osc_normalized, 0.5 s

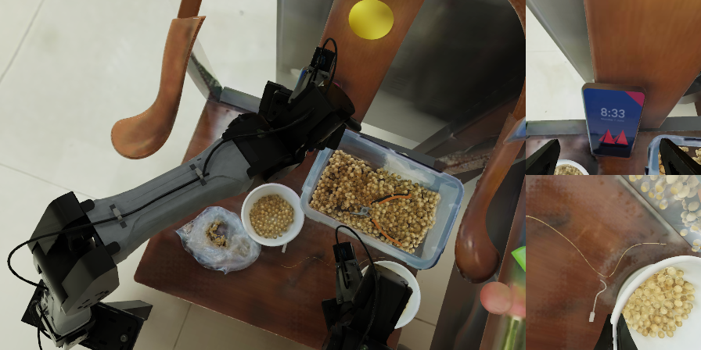R 205 -241 49, 32 -10 -94, 49 -83 25, 5. L 479 -50 158, 71 -2 -70, -3 -100 0, 92. Camera 165 -81 871, 23 8 -97, 34 -94 0

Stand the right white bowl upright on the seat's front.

[-0.110, 0.043, 0.031, 0.003, 0.037, -0.002, 1.00, -0.001, 0.000, -0.004, -0.004, 0.000, -0.006, -1.00]
